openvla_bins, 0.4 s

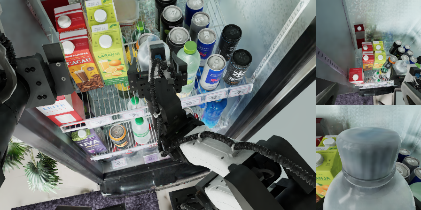R -8 -111 722, -15 -81 56, 99 -15 5, 90. L -187 -71 415, -9 -59 80, 99 -15 0, 94. Camera 1210, 0 -36 -93

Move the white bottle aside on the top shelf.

128 128 128 128 128 128 243 128 128 128 128 128 128 255
